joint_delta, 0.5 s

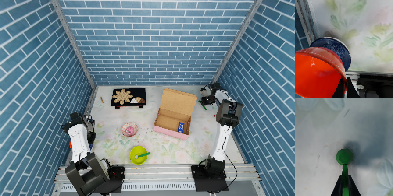R joints -16 136 111 -48 -11 -27, 516 -423 33, 32 10 -94, 22 -97 -2, 11. L joints 33 66 51 -69 -8 37, 148 426 128, 1 16 -99, -6 -98 -16, 5. Camera -135 77 889, 64 -2 -77, -1 -100 1

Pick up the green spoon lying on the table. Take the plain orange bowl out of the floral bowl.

R484315296569469489489 L499513572430499505495
